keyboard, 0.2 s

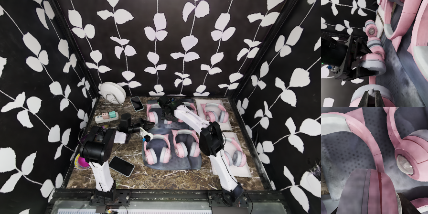R 74 799 567, 4 91 42, 98 4 -18, 58. L -36 776 496, 91 22 37, -13 96 -24, 10. Camera 897, 1 77 64, 100 -2 0

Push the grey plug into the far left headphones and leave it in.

R> d1 f1 s2 x40 L> d10 f2 s3 q2 x10
